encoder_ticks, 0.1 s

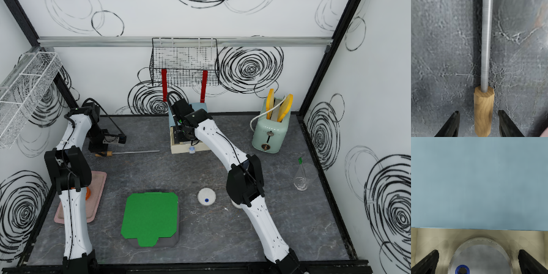R joints 34 141 142 -64 13 24, 496 -8 133, 49 6 -87, 13 -99 0, 89. L joints 10 147 137 -76 0 94, 507 381 35, 8 1 -100, -99 -8 -8, 44. Camera -132 -48 895, 63 -2 -77, -2 -100 1
2439,3653,3667,1315,2192,2323,89,2156,3723,3607,1187,2044,3113,44

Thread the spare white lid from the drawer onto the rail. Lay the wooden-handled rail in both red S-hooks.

2437,3662,3676,1294,2182,2332,90,2153,3759,3632,1160,2037,3110,45
